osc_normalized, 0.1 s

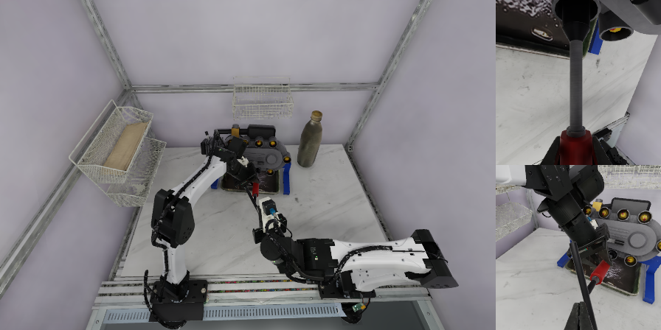R 179 15 299, 92 33 -20, 33 -94 0, 0. L 359 14 185, 6 -58 -81, 17 -79 58, 24. Camera -118 58 881, 64 -1 -77, -2 -100 0

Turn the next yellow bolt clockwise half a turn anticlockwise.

[0.000, 0.000, 0.000, 0.004, -0.001, -0.002, 1.00, 0.002, -0.002, -0.004, 0.002, 0.005, -0.001, 1.00]
